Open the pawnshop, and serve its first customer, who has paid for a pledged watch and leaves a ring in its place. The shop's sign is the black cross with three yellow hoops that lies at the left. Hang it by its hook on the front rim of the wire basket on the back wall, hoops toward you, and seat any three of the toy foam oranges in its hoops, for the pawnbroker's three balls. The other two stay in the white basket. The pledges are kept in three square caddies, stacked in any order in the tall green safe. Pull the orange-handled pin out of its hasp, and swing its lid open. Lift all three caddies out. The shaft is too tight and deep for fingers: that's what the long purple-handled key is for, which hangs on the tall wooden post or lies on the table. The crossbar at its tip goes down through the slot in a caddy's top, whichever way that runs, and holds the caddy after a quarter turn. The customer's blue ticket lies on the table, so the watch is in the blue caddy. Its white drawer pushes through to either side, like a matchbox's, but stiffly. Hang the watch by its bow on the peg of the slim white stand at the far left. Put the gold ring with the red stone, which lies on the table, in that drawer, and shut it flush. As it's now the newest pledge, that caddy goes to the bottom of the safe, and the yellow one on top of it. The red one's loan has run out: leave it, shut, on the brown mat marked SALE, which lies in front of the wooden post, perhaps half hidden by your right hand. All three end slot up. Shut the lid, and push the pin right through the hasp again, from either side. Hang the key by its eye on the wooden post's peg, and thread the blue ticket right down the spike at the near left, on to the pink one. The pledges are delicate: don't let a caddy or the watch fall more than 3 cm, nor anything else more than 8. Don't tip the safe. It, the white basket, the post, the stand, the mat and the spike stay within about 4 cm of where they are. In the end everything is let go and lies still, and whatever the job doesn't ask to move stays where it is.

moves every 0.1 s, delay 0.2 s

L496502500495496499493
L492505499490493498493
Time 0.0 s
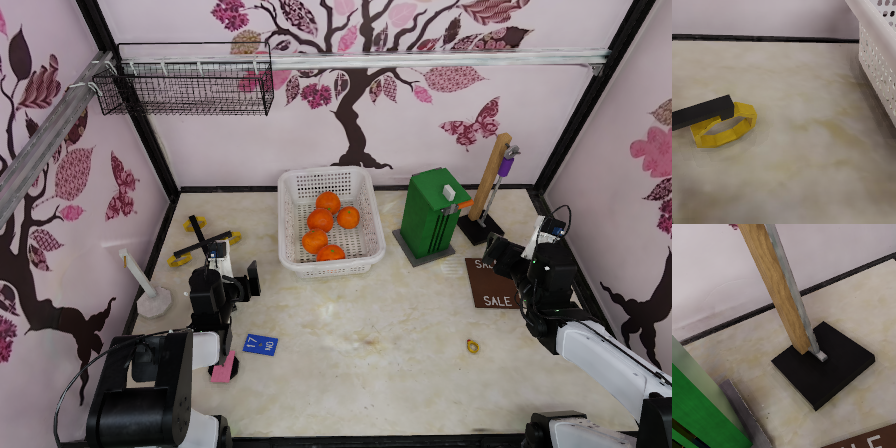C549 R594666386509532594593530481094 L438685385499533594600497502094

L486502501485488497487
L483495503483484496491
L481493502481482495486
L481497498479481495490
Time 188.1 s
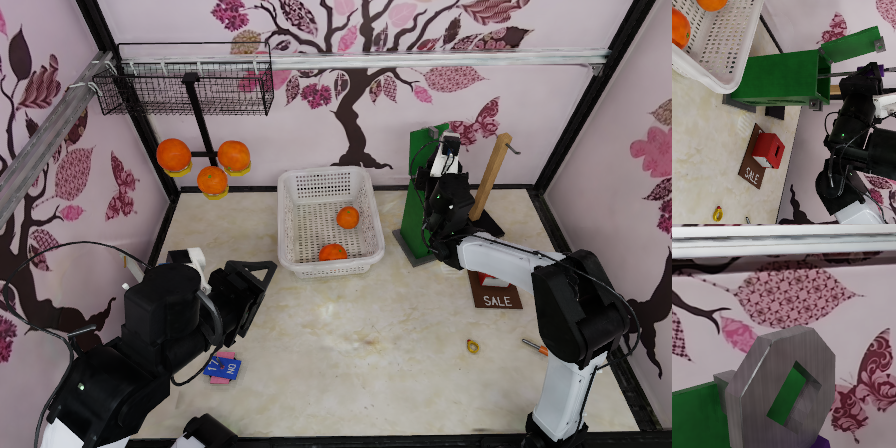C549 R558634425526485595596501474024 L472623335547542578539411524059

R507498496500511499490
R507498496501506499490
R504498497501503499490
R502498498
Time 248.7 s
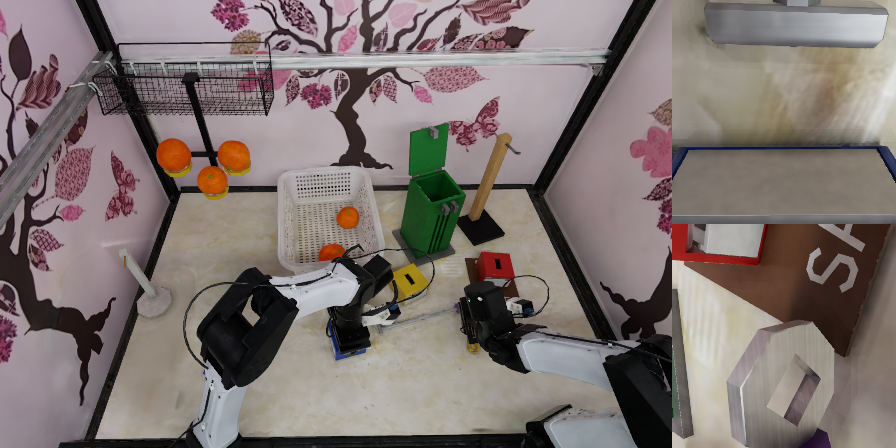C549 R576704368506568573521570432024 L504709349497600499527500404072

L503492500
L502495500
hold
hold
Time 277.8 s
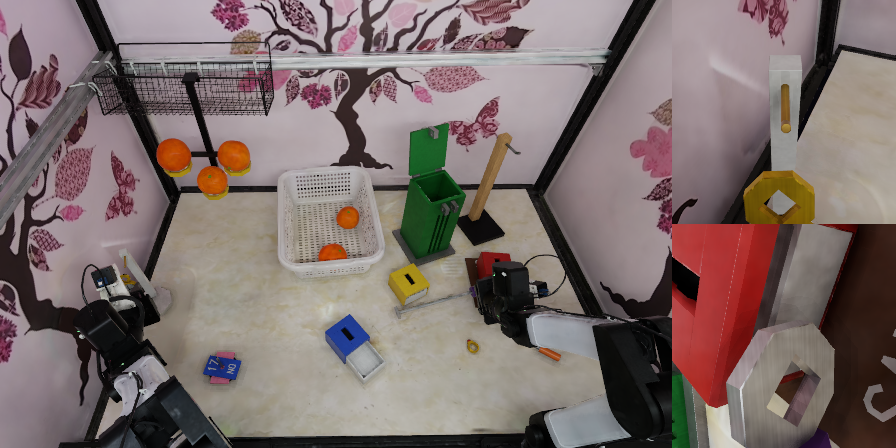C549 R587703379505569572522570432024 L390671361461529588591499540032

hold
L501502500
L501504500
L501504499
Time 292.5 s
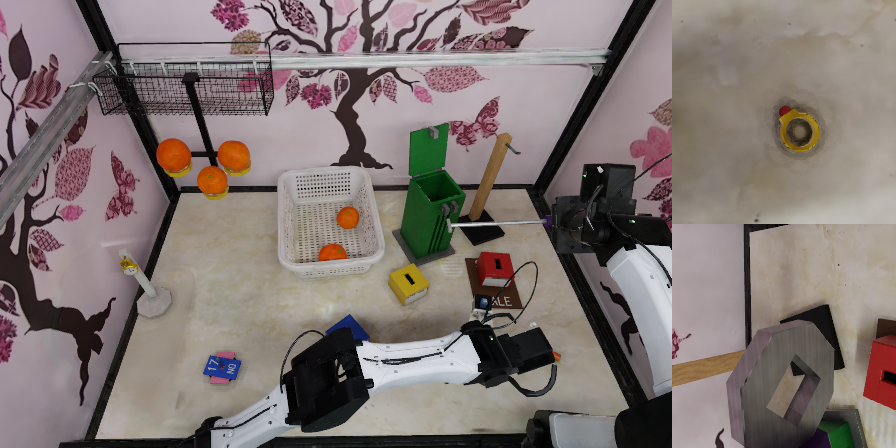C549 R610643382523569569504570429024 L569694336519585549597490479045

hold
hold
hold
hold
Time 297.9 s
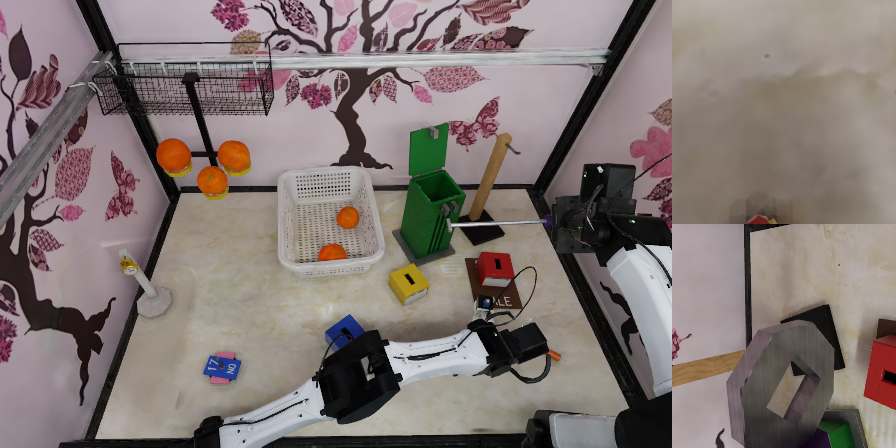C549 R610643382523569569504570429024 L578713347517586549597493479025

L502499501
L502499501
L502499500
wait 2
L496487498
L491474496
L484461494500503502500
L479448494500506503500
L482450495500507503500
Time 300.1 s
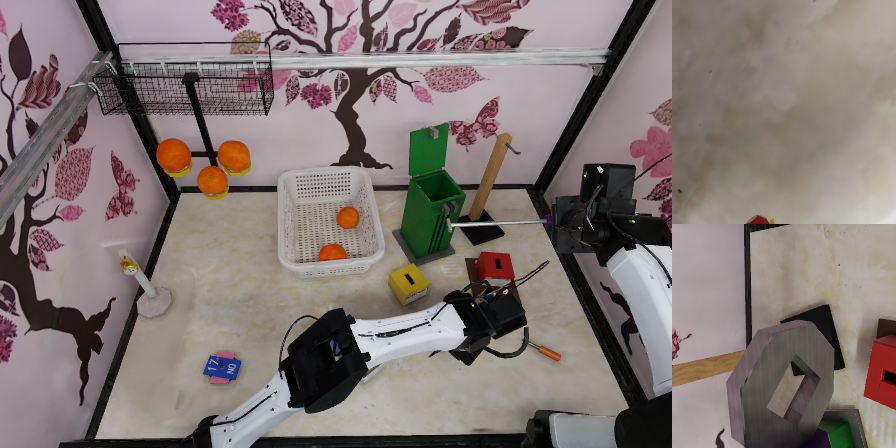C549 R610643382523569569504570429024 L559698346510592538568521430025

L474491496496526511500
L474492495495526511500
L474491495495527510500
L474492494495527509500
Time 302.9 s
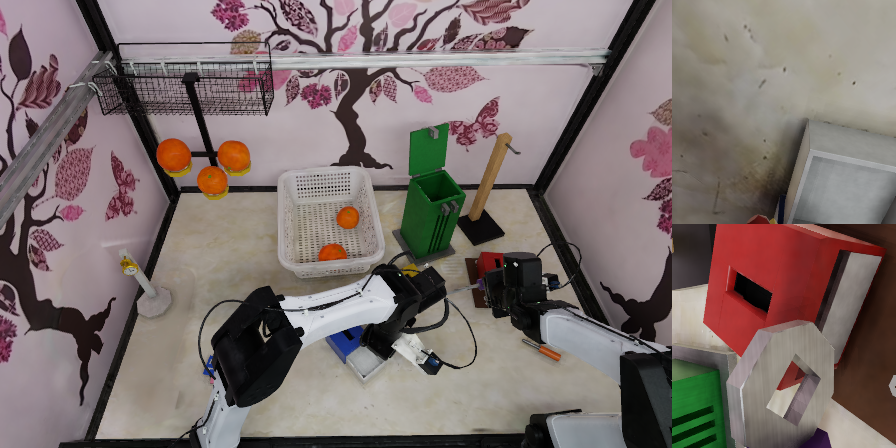C549 R589695378505568573522571433024 L523695339502600508434507425025

R496523499 L485499488493511500500
R497521497498500500490 L487499488494509500500
R497517497 L489498489494507499500
R498513497 L488499488494506499500
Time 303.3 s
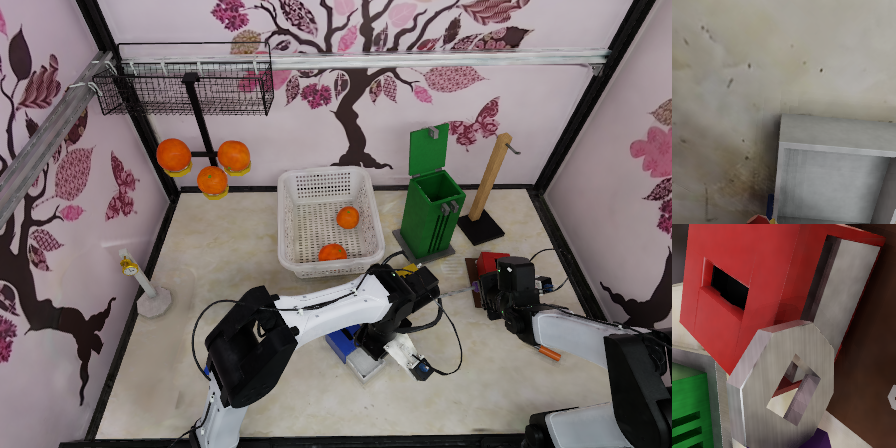C549 R588700379504568573522571433024 L520696338502600505426505433025

R499511496 L487499488494507499500
R500510495 L486499488494507500500
R500511494 L486499488494507499500
R500511493497501499490 L489498489494505499500
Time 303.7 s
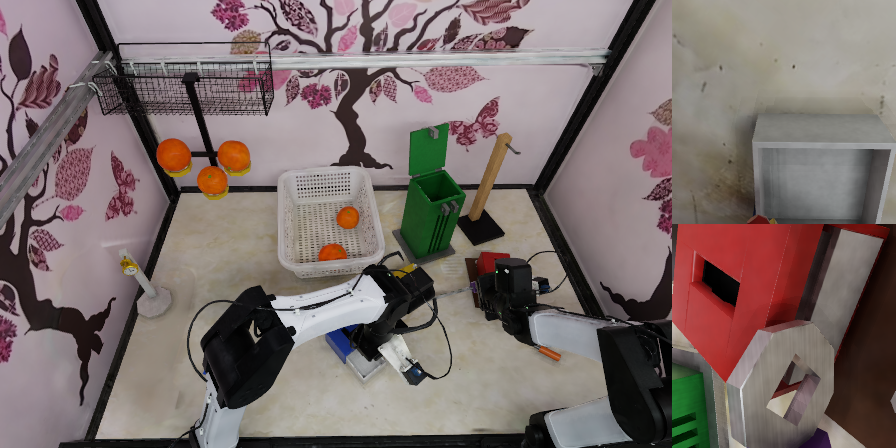C549 R587701380504567574522572434024 L518697336501600502421503439025

R500511493497501499490 L491498490495503499500
R500510494497501499490 L494497491495501499500
R501506496 L494497491495500499500
R501502498 L494497491496500499500
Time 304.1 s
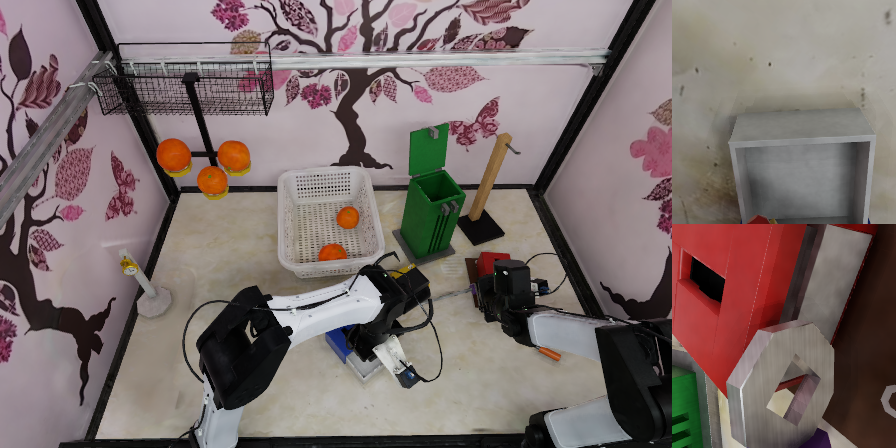C549 R587703379504568573522571433024 L517697336501600501418502443025

L494497491496499499500
L494498493496499499500
L496499495497499500500
L497500497
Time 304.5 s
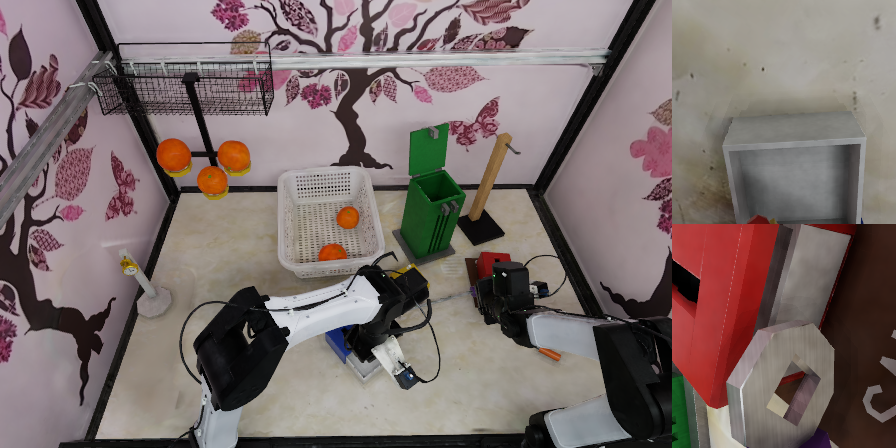C549 R587703379505569572522570432024 L516696335503600499418502443025

L498501497
L498501498
hold
hold
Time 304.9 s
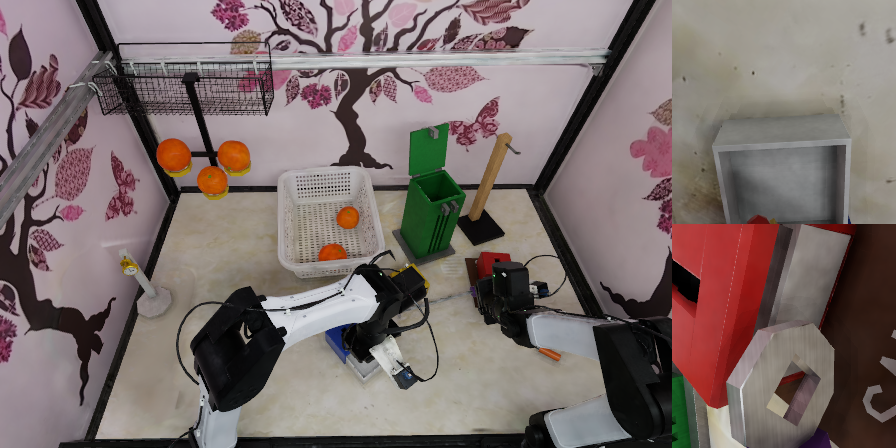C549 R587703379505569572522570432024 L515696334502600497418500442025

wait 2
L502507502501498500500
L503513503502496499500
L503519504502495499500
L504521505502494499500
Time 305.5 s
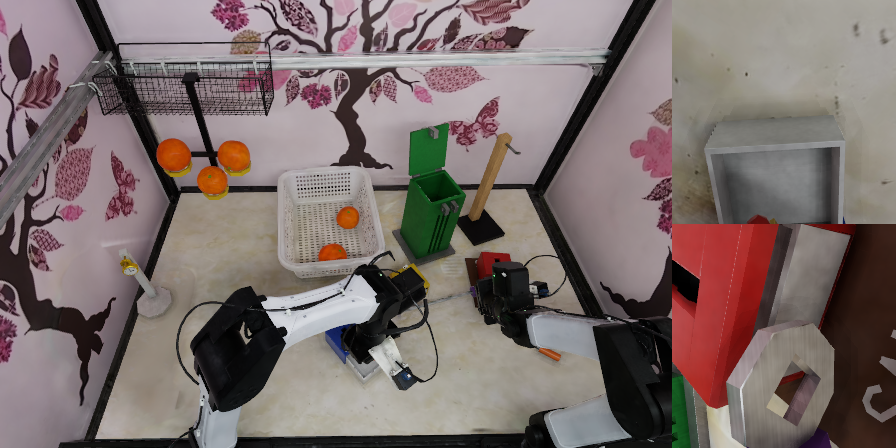C549 R587703379505569572522570432024 L514697333502600497419499442025

L506516506502495499500
L506516506502496499500
L505518505502497500500
L504520504
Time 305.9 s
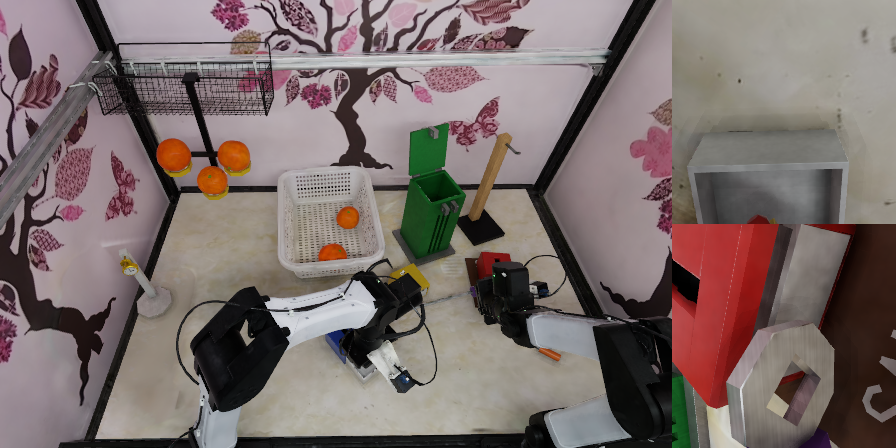C549 R587703379505569573522570432024 L515701334503600498421501439025

L503520504
L503519504
L502519504
L502519503
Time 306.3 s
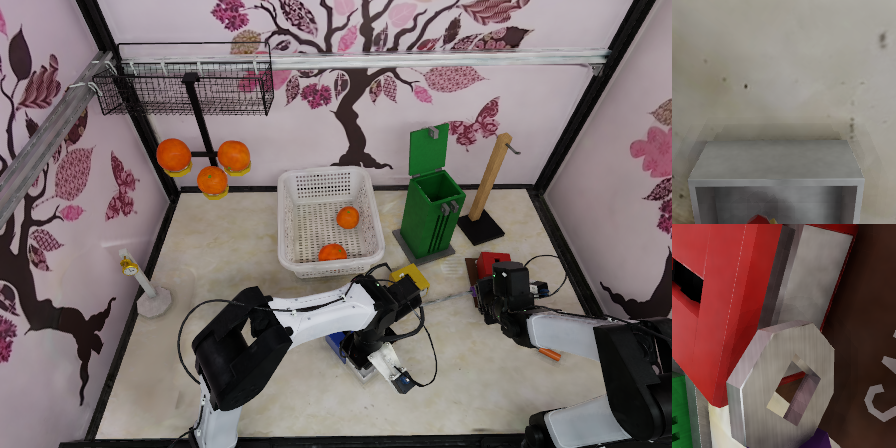C549 R587703379505569573522570432024 L515704334503600498421502438025

L502517503
L502514503
L503512504
L503511504
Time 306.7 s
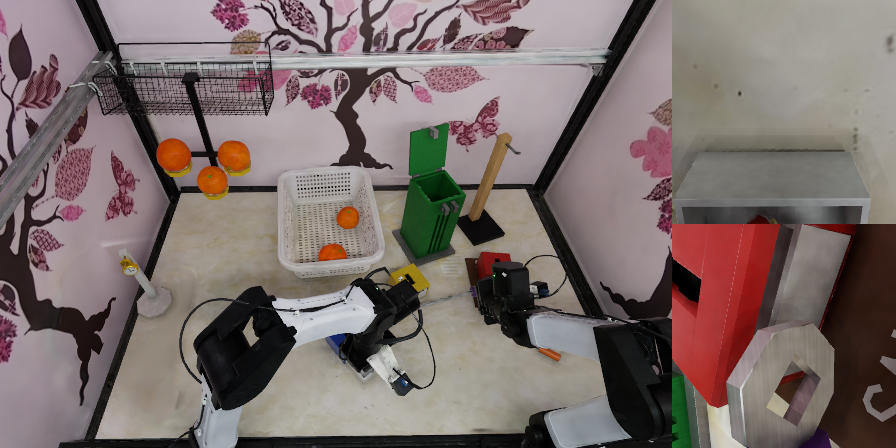C549 R587703379505569572522570432024 L514706334504600498421502438025

L502511503
L502510503
L501508503
L501504503
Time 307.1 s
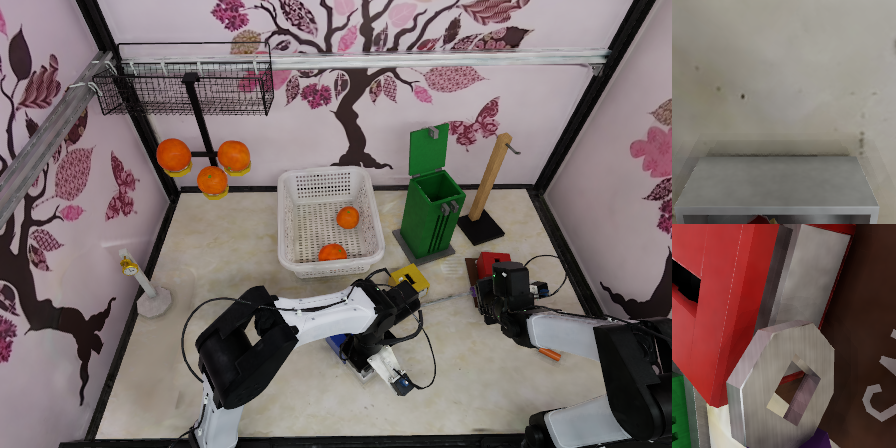C549 R587703379505569572522570432024 L515707334503600498422501438025

L501501502
hold
hold
hold
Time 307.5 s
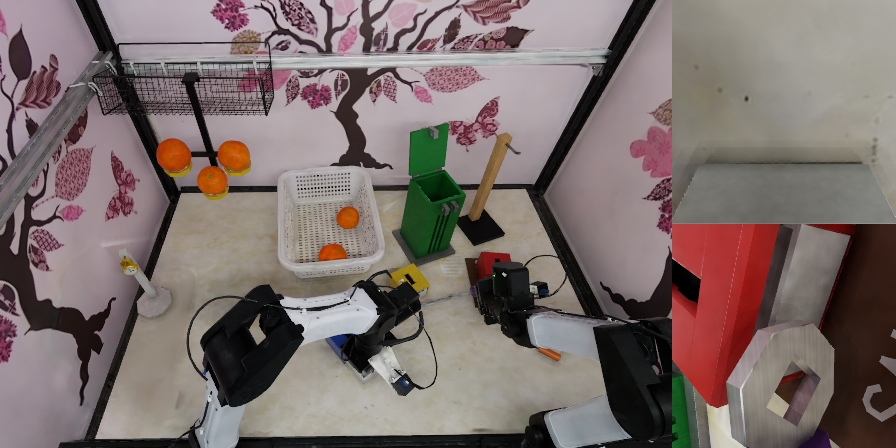C549 R587703379505569572522570432024 L515708335502600499422501437025

L500500500499500500514
L500500500499500500510
L500500500499500500505
hold
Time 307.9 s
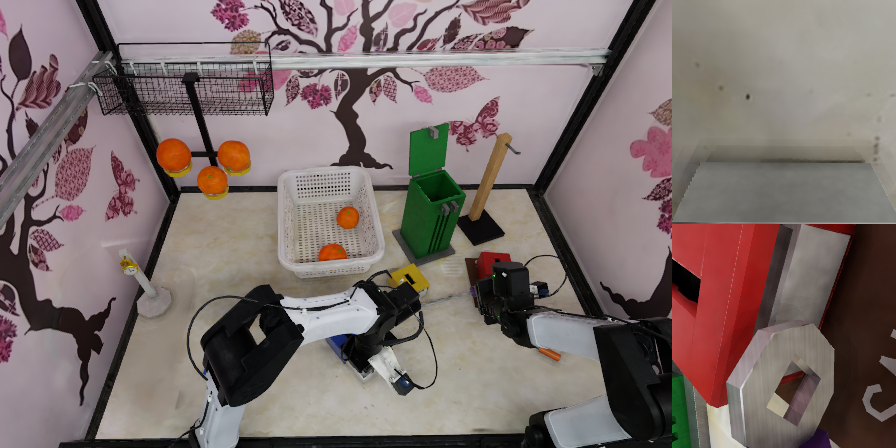C549 R587703379505569572522570432024 L515709335502600499422501437036

L501498499
L501498499
L501498499
L499488498499501501500
L497477497
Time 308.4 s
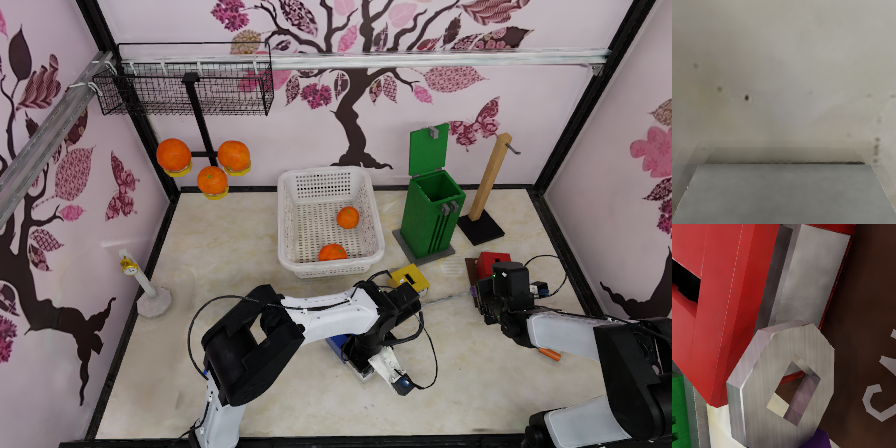C549 R587703379505569572522570432024 L515709335502600499422501437035

L496472499499501501516
L495470501499501500516
L493473503500501499533
L492475506501501498524
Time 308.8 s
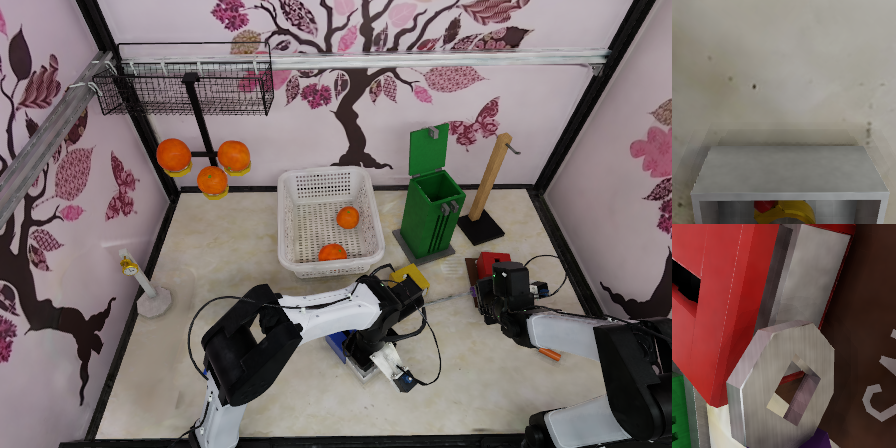C549 R587703379505569572522570432024 L515704335500600498422499437050

L490479508501501498531
L490482510501501498519
L487486516502502499512
L483490522503502499500
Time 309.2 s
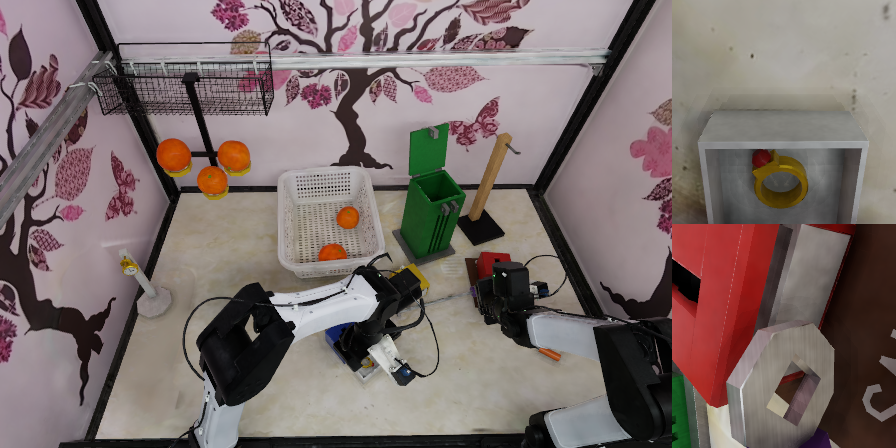C549 R587703379505569572522570432024 L513700337500600497423498437091

L480494527504503499500
L479497529505503499500
L485497521504503500500
L490505515504503499500
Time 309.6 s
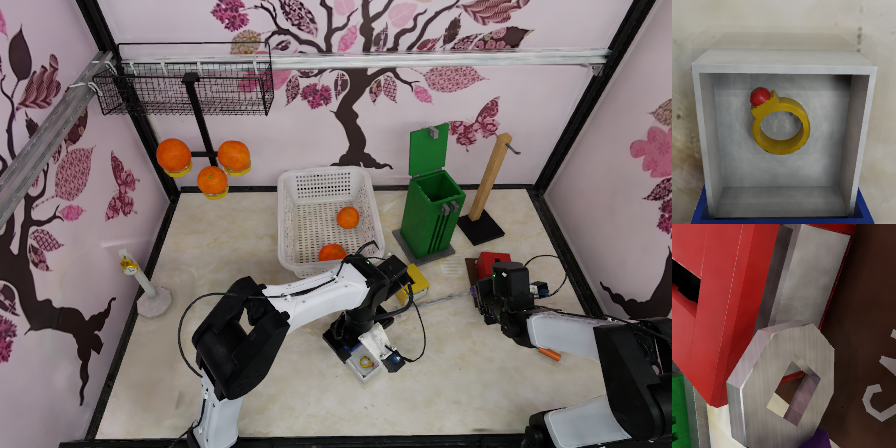C549 R587703379505569572522570432024 L508700344500600498423498436093

L494511511504503499500
L495515510504502499500
L494516508503501500500
L495516506
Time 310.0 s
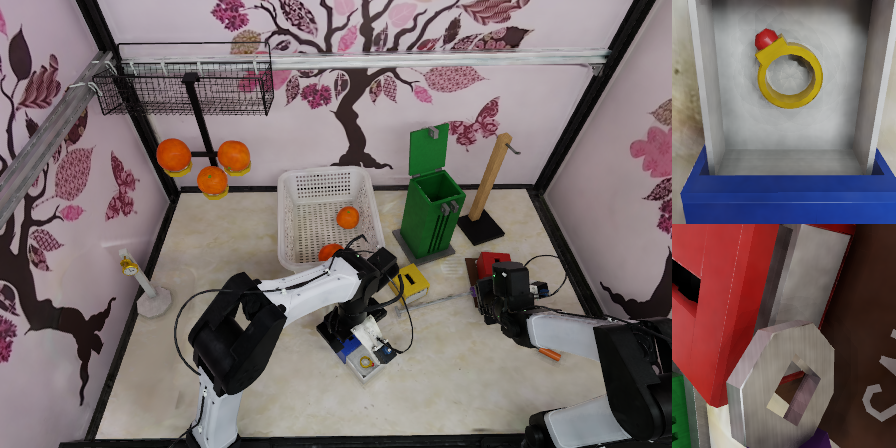C549 R587703379505569572522570432024 L506702347501600500422500437093

L495516504
L495516503
L495514503501501502500
L494514502
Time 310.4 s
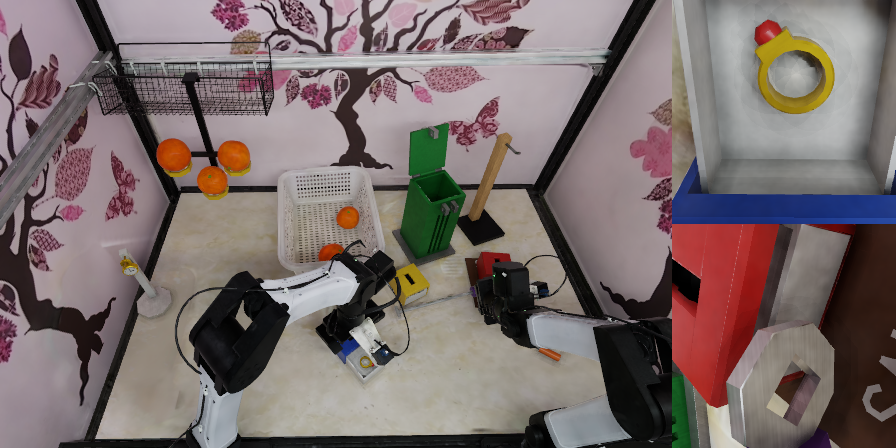C549 R587703379505569572522570432024 L506705348502600501422502437093

L494514502
L494511501
L494508502
L495506502
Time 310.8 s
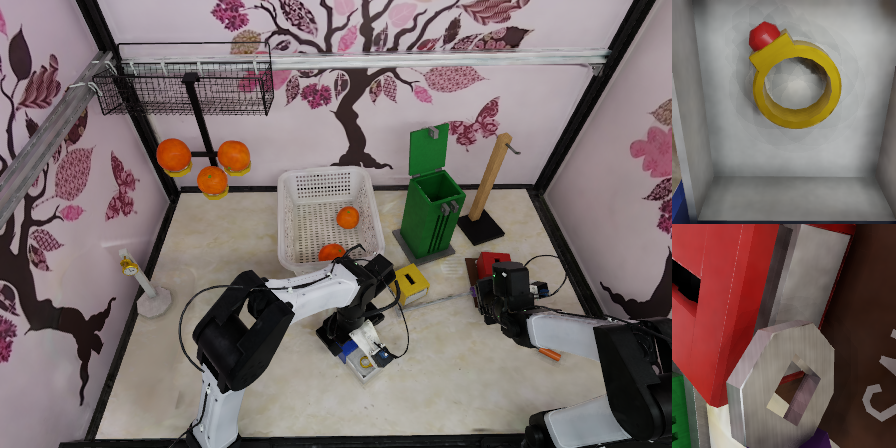C549 R587703379505569572522570432024 L505708348501600500422501437093

L494505501
L494506501
L494505501
L495504501
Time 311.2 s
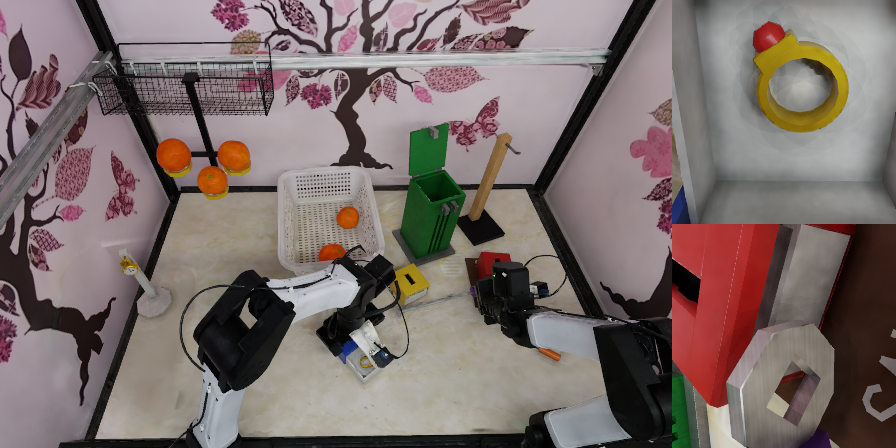C549 R587703379505569572522570432024 L505708348501600501422501437093

L496502501
L498502501
hold
hold
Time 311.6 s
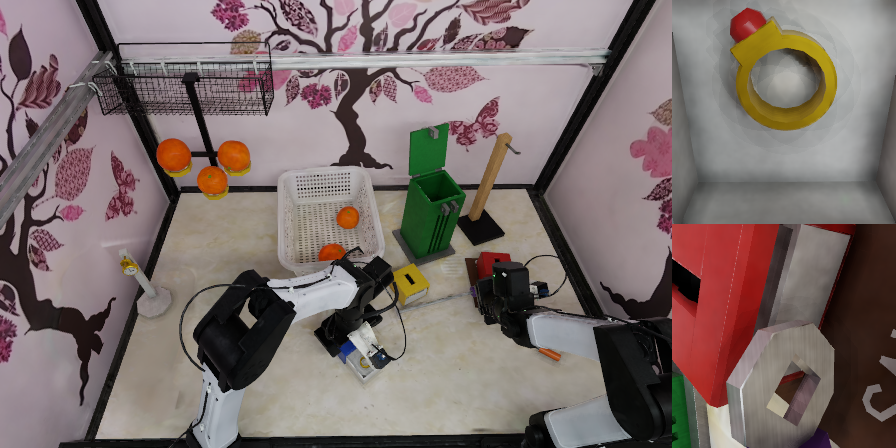C549 R587703379505569572522570432024 L504709348500600501422501438093

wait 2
L500500499499500500492
L500500499499499500492
L500500499499499500484
L500499499499500500484
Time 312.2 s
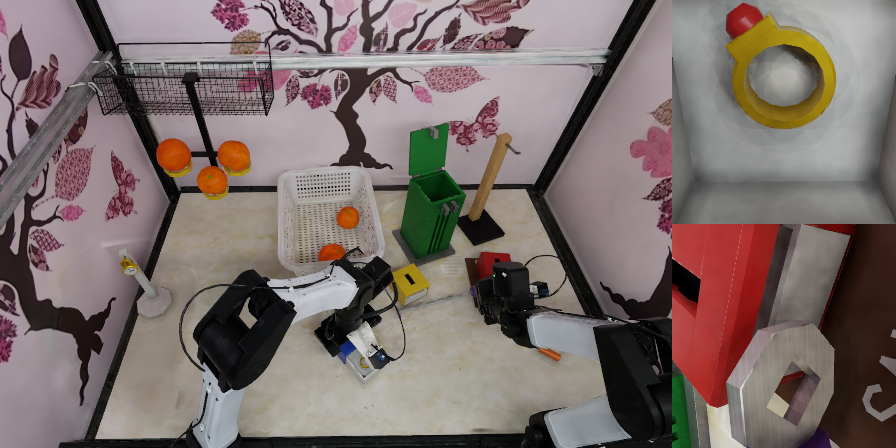C549 R587703379505569572522570432024 L504710348500600501422501438086

L500499499500500500484
L500499499500500500484
L501499500500500500484
L501499500500500500492
